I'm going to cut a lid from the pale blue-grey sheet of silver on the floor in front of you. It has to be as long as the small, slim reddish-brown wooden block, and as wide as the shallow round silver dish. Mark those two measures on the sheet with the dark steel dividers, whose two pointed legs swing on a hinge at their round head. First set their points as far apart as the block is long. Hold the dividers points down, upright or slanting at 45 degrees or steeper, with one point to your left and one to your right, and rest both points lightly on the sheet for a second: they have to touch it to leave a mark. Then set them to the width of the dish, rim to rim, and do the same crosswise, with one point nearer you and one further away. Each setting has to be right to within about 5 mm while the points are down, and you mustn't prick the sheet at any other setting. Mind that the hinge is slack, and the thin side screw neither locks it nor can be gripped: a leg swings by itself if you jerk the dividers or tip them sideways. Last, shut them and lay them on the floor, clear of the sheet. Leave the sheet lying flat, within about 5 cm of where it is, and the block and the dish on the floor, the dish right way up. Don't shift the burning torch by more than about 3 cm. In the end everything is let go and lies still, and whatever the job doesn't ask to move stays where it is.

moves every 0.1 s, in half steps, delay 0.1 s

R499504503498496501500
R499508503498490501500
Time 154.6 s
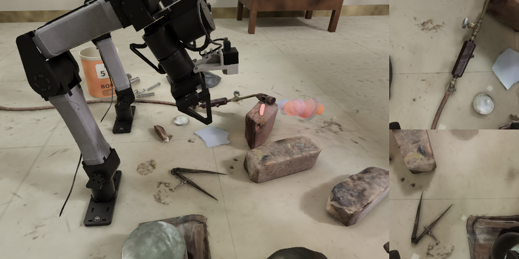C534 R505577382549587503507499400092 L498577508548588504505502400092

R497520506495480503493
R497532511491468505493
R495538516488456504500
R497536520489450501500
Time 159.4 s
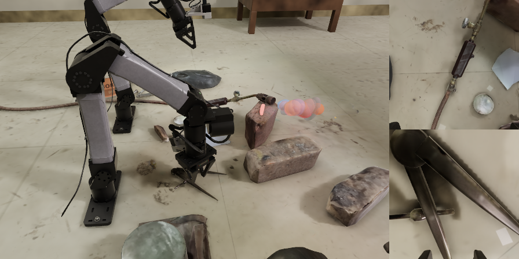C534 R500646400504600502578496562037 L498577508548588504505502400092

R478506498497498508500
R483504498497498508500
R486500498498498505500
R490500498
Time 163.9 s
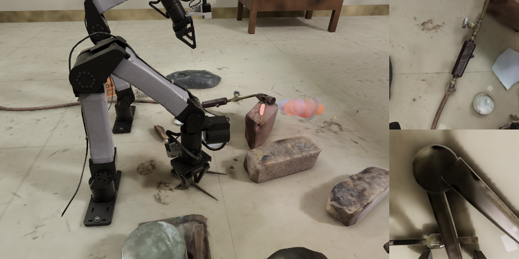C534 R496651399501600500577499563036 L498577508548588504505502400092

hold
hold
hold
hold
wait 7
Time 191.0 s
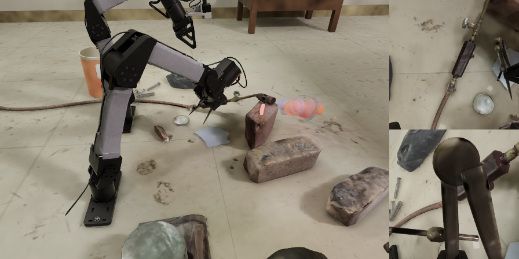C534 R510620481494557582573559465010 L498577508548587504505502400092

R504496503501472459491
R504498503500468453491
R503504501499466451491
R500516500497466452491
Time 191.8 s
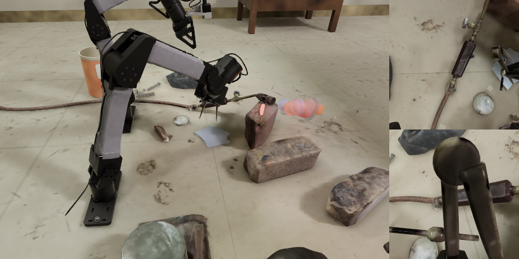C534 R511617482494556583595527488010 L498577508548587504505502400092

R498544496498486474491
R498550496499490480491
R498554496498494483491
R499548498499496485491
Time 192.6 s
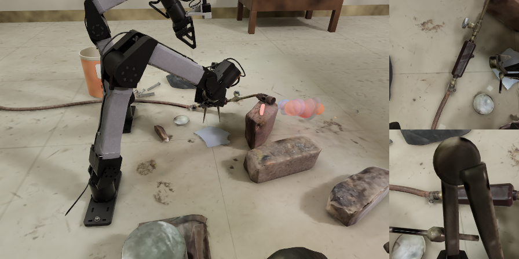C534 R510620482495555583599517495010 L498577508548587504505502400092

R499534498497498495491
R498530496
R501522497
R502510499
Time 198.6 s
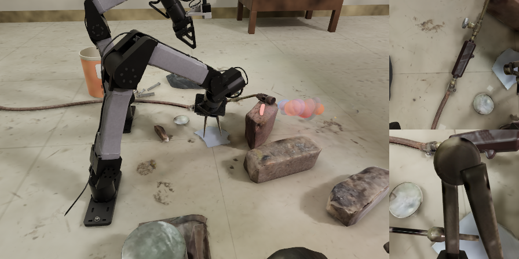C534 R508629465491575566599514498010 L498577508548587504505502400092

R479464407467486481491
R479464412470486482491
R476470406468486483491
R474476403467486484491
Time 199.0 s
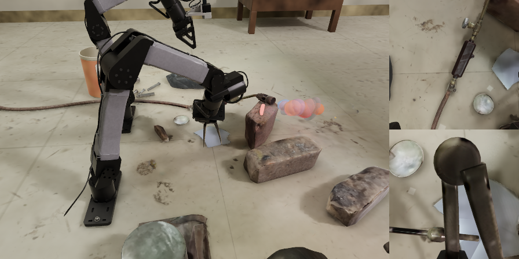C534 R507631453491584554600510501010 L498577508548587504505502400092

R472478404468488485491
R465486399464488487491
R460496392463488490491
R457500392462488493491
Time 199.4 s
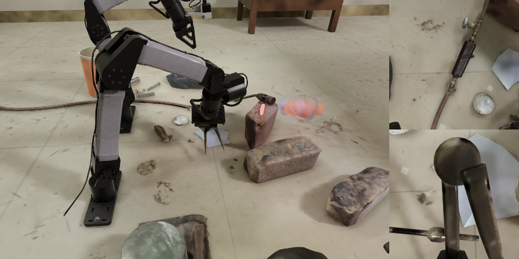C534 R506632439494592538600505504010 L498577508548587504505502400092

R459500391461486491491
R459500391461486491491
R458498393463486490491
R459502391461488491491
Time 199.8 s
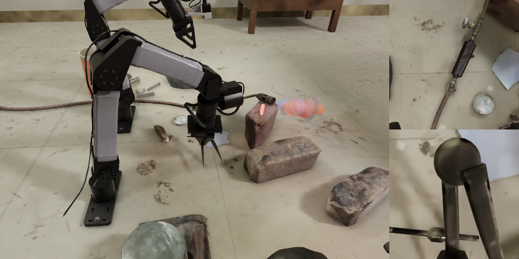C534 R503636427495597525600503507010 L498577508548587504505502400092

R462504391461488491491
R464506397464488492491
R472496424473490491491
R478496437477490491491
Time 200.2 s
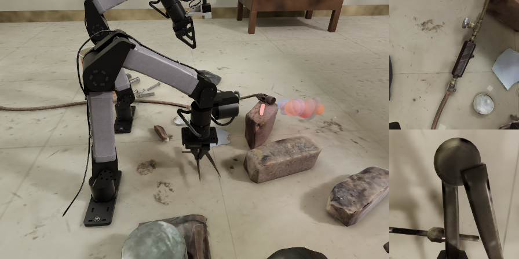C534 R499641414495599510599504510010 L498577508548587504505502400092

R486498447481490490491
R486500447481492490491
R488500450483492489491
R491494457485492488491
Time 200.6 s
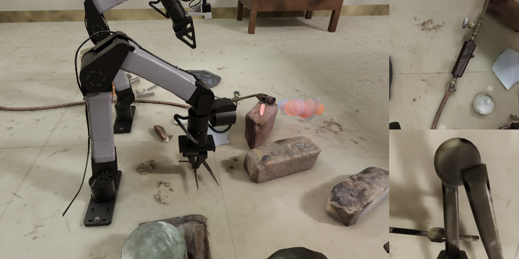C534 R498644409495600504599504512010 L498577508548587504505502400092

R494486467487494489491
R495486473490494489491
R492490477491496491491
R491496478492496493491
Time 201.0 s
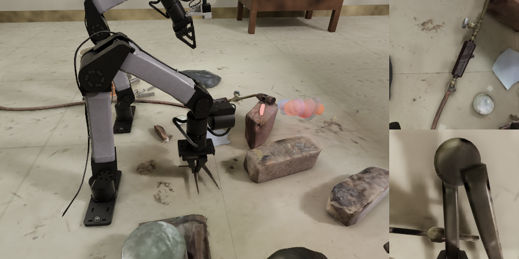C534 R498645408497600502599503513010 L498577508548587504505502400092

R490498476492496493491
R491496478492496493491
R491492478492498493491
R492488480493498495491
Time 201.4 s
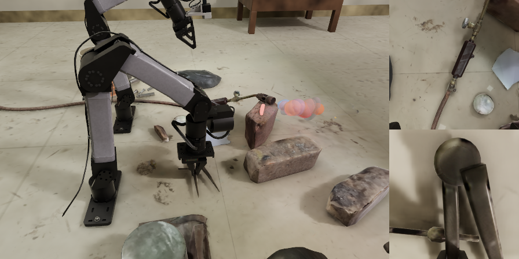C534 R498647407498600501599502513010 L498577508548587504505502400092

R493486481493498495491
R490486480493498495491
R490486480493496495491
R491486482494498497491
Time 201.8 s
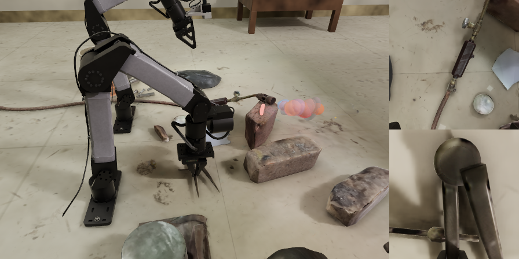C534 R498647406499600500599501513010 L498577508548587504505502400092

R496486488
R495492494
R492498497
R490498498
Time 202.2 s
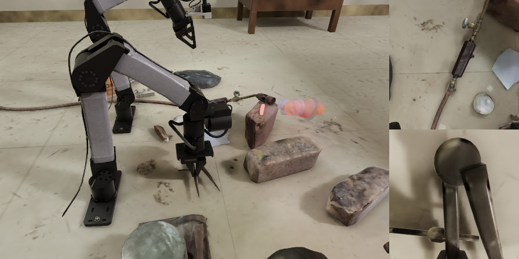C534 R498646405502600498599498514010 L498577508548587504505502400092

R491498500
R493498499
R494500501
hold
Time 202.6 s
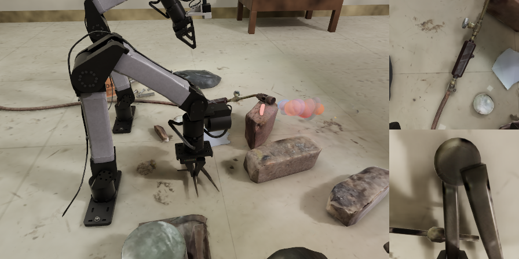C534 R497646404501600498599500514010 L498577508548587504505502400092

hold
R501506502
R501512502
R501518502
R501518502
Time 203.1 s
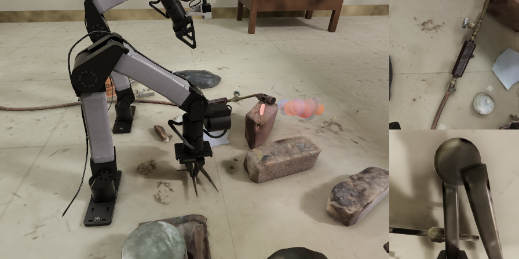C534 R496646404500600497599501514010 L498577508548587504505502400092

R505522502
R511524503
R513522504
R514518506
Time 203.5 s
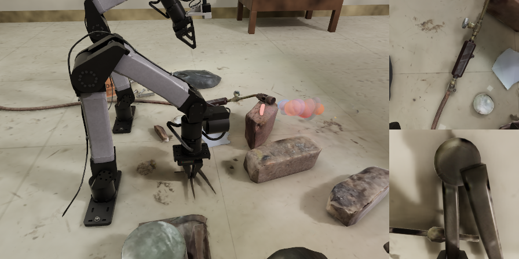C534 R495647404499600497599502514010 L498577508548587504505502400092

R514516506
R514516506
R513516504
R513516504
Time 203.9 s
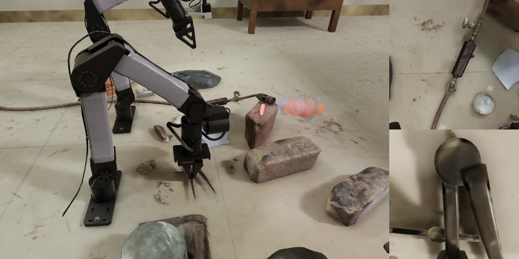C534 R496647404500600498599500514010 L498577508548587504505502400092

R509516504
R505514502
R503506501
hold
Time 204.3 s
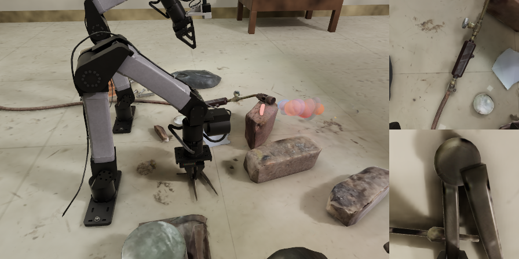C534 R497649404500600498599500514010 L498577508548587504505502400092

hold
hold
hold
R498500501500500500514
R498500501500500500511
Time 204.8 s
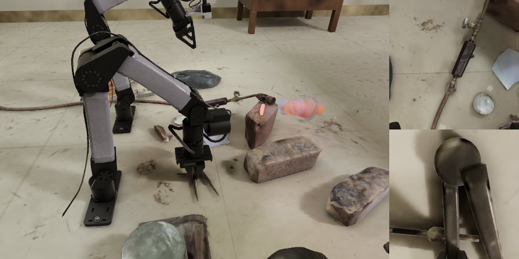C534 R497649404501600498599500514011 L498577508548587504505502400092

R498500501500500500509
hold
hold
hold
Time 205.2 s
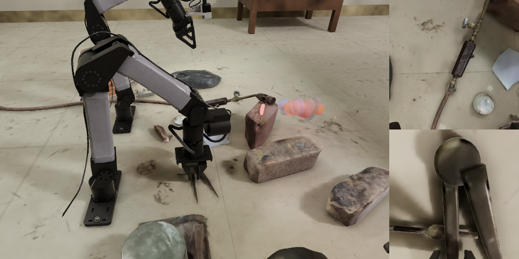C534 R497649404501600498599500514021 L498577508548587504505502400092

R499492498
R500482500
R498474501500500500506
R498464501500500500506
R506460490500494500522
R516456483502490499519
R523464475504484498537
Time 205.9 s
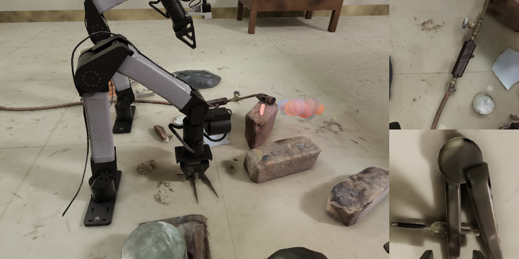C534 R498648404500600498599500515044 L498577508548587504505502400092

R523474470502482499527
R519482472503478501514
R517486480504478503500
R511490487502482504500
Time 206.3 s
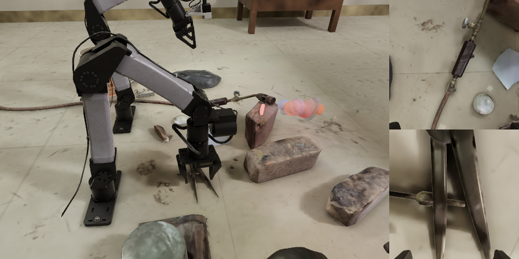C534 R502646398502600498598498522071 L498577508548587504505502400092

R507496492503486505511
R504500495503488505511
R506504495504490503506
R511504494504492503500
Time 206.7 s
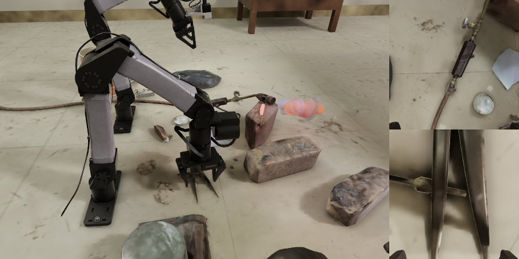C534 R502647397501600498596500527082 L498577508548587504505502400092

R512504496504492500500
R512502501504494500500
R513498502504496498500
R512498505
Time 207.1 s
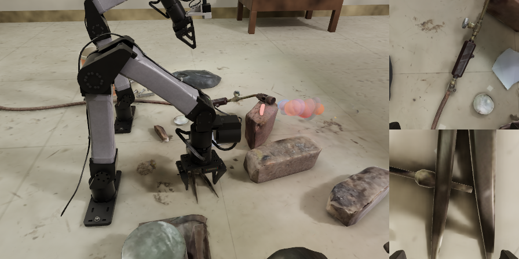C534 R502648396500600498596501529082 L498577508548587504505502400092

R512498505
R512496505
R512496505
R512494505
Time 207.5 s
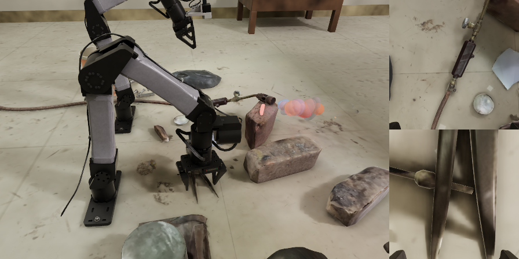C534 R502648396499600498596501529082 L498577508548587504505502400092

R509494504
R506496503
hold
hold
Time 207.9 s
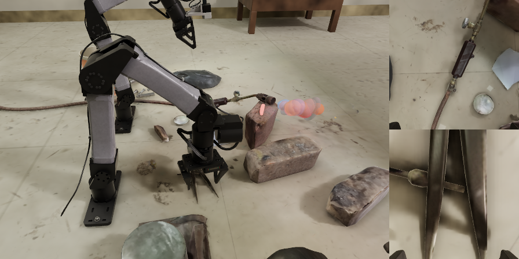C534 R504648396500600499596500530082 L498577508548587504505502400092

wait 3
R502506499
R504510498
R504512498
R504512498
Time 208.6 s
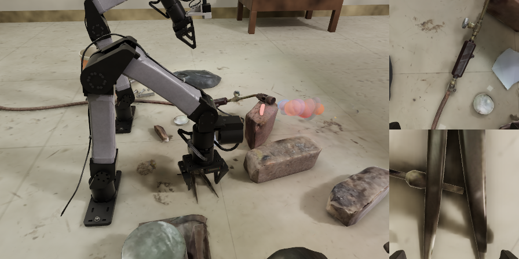C534 R504649396500600499596501529082 L498577508548587504505502400092

R502512499
R500510500
R496510500
R495508498
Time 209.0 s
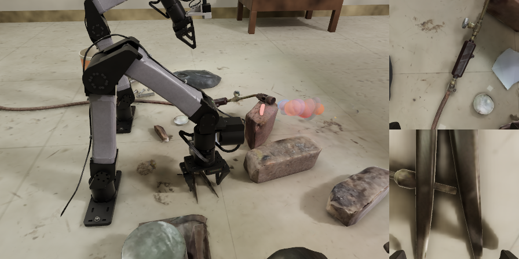C534 R505649396501600499596499529082 L498577508548587504505502400092

R493508499
R491508500
R491508500
R490506498
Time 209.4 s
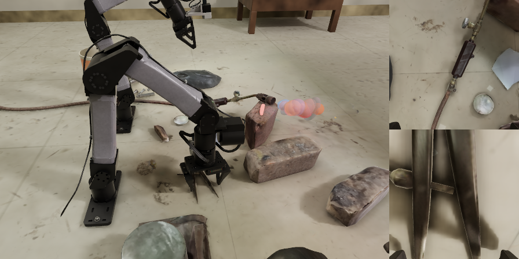C534 R506649396502600500596499529082 L498577508548587504505502400092

R490508498
R488506499
R491504500
R496502500
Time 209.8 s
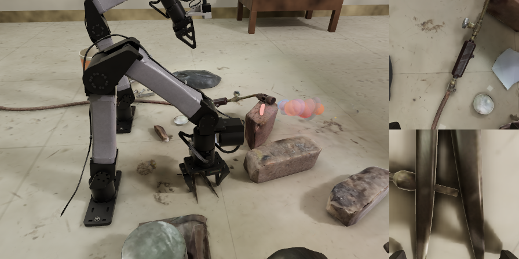C534 R504650396500600499596500529082 L498577508548587504505502400092

hold
hold
R500500500500498500460
R500500500500498500460
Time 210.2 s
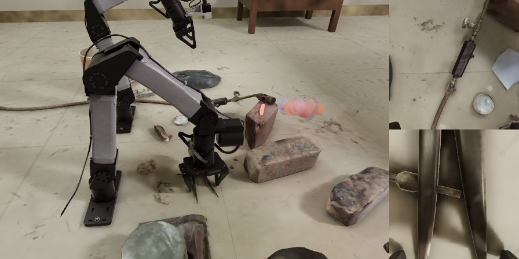C534 R504650396500600499596500529063 L498577508548587504505502400092

R500500500500500500460
R500500500500500500477
R500500500500500500486
hold
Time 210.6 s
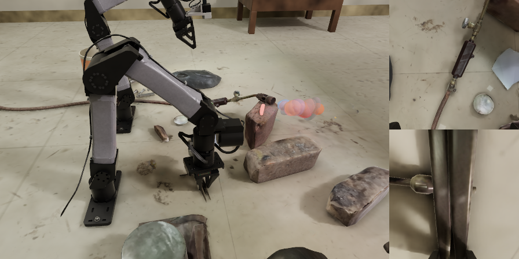C534 R504650396500600499595500530021 L498577508548587504505502400092

hold
hold
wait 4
R498500501500500500513
R500500500500500500513
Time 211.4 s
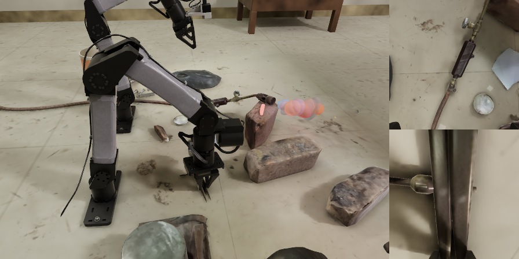C534 R504650396500600499595500530026 L498577508548587504505502400092

R500500500500500500508
hold
hold
hold
R500490500500500500516
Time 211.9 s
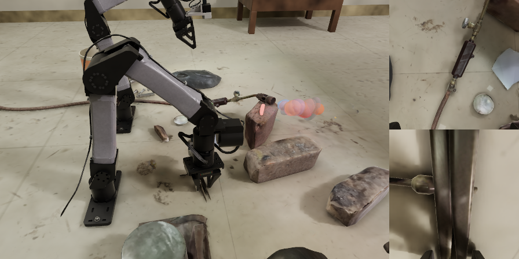C534 R504650396500600499595500530037 L498577508548587504505502400092

R499480503500500500516
R498454505500500500525
R497430508500500500517
R498396510502500499523
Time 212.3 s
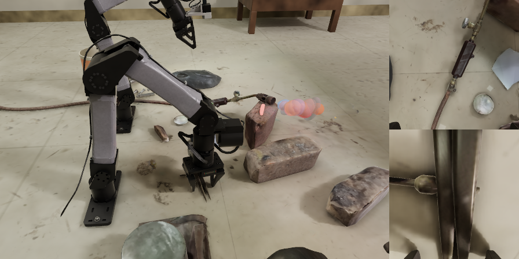C534 R504649396499600499595501530066 L498577508548587504505502400092

R498374514501500497515
R490368514502502499520
R481376515501502502512
R472412508501504506506
